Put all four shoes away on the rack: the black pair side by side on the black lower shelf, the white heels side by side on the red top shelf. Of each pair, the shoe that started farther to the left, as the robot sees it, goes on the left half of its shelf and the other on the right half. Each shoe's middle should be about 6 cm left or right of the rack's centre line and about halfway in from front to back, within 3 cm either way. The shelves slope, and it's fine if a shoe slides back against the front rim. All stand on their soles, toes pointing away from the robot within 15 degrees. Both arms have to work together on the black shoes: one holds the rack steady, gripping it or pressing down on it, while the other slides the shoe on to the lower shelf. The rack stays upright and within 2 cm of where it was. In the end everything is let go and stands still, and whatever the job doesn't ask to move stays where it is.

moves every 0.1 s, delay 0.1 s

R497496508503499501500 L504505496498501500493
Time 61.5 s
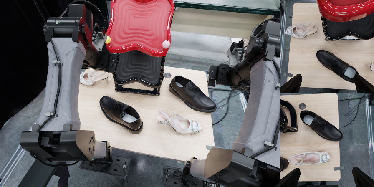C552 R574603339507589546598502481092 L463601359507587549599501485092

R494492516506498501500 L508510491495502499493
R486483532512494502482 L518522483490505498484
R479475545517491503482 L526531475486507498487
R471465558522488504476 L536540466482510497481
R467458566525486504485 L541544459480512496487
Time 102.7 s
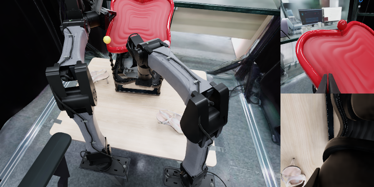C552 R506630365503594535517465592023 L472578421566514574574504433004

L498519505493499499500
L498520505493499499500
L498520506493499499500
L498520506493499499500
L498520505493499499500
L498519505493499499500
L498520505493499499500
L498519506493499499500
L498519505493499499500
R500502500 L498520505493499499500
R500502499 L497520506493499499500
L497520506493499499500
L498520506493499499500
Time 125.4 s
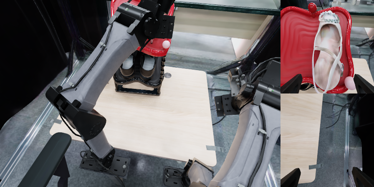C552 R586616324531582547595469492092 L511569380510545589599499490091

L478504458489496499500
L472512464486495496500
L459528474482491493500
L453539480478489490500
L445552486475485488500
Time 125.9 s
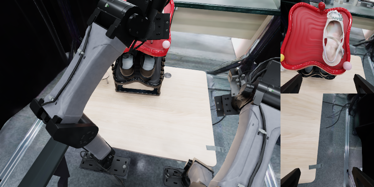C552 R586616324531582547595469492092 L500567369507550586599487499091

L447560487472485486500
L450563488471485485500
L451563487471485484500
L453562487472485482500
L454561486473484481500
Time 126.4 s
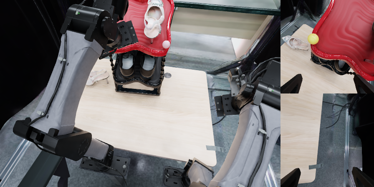C552 R586616324531582547595469492092 L473583369495568573590472533091

L456561490474483480500
L459561493475482478500
L463563501475480477500
L466568509474479476500
L472572518473477475500
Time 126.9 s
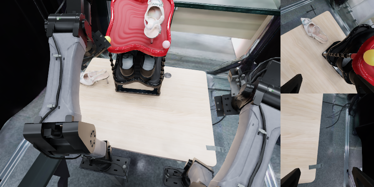C552 R586616324531582547595469492092 L450599372489582557567464565091

L476573521473475475500
L485569526475473476500
L491560530478472479500
L501553533480472481500
L508552534479471483500
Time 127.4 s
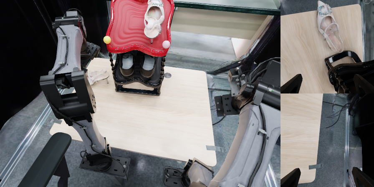C552 R586616324531582547595469492092 L439623388493594534532470590091

L514551529480475485500
L518549522480478487500
L521541510482487489500
L518531503485492491500
L513524491486496493500
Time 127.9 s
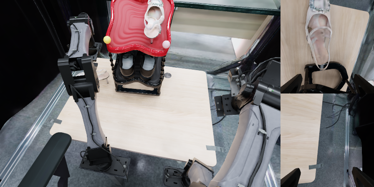C552 R586616324531582547595469492092 L441636407496596527507474596091

L511519483486498494500
L511519479486500494500
L511519479486501494500
L511520479486501494500
L511520479486501494500
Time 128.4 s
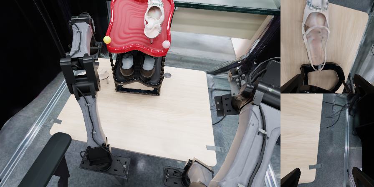C552 R586616324531582547595469492092 L441636407496596526504474596091

L510518481487501495500
L508513483489501496500
L507506486492501497500
L504501489495500498500
L502499493
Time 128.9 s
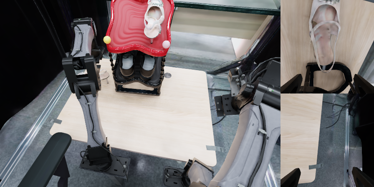C552 R586616324531582547595469492092 L443641404500599516504484599091

L500499496
hold
hold
hold
hold
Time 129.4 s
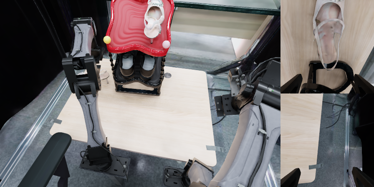C552 R586616324531582547595469492092 L443640402501599515504485599091

L499506505502500501500
L499510509504500501500
L499523511504500501500
L500531513504500501500
L500534514505500501500
L501533516506501501500
L501534515506501501500
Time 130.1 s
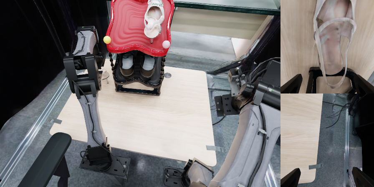C552 R586616324531582547595469492092 L444654403501599511503489599091

L500534515506501501500
L500533513505500501500
L500531511504500501500
L501526508
L501522504501501501500
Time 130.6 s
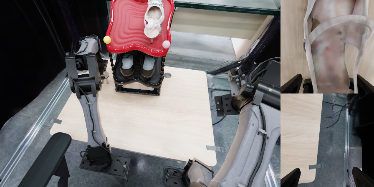C552 R586616324531582547595469492092 L444664404501599512504488599091

L501515503
L500511503
L500510502501500500460
L500509501500500500460
L500509501500500500460
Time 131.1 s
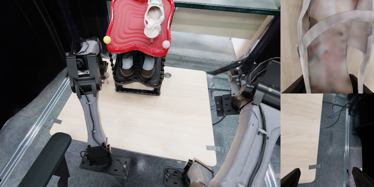C552 R586616324531582547595469492092 L444666405501599513504487599060

L500510500500500501460
L500509500500500501460
L500509499499500500460
L500505496
L501501494497500500490
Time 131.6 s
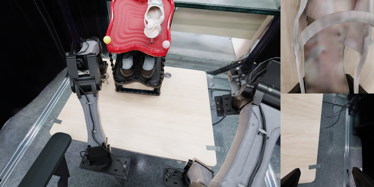C552 R586616324531582547595469492092 L444666405501599513504487599060

L501492493497500500490
L500482493497500500490
L500472496
L499463498500500500490
L498461504503500501490
L497464506505500501490
L497471504504500501490
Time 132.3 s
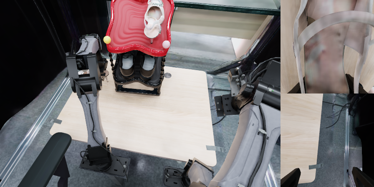C552 R586616324531582547595469492092 L445660405502599512504488599060

L497477502503500501490
L497481500
L497482501
L497482502503500502490
L497482503503500502490
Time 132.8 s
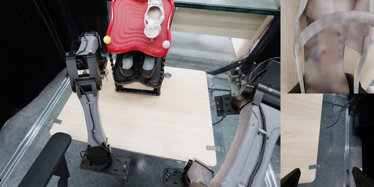C552 R586616324531582547595469492092 L445658405502599512504488599060

L497484502503500502490
L497487501
L498492499
L498492499
L498493500
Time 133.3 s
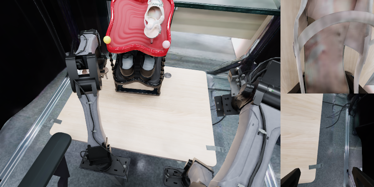C552 R586616324531582547595469492092 L445656406502599513504487599060

L498493501
L498493501
L497493501
L498493501
L499494501
L499496501
L499498501
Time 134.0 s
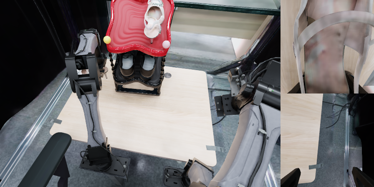C552 R586616324531582547595469492092 L444654406501599514504486599060

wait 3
L500501499501505499490
L500501498501511499490
L499503490501519499490
L498506483501526499490
L495510472500532498490
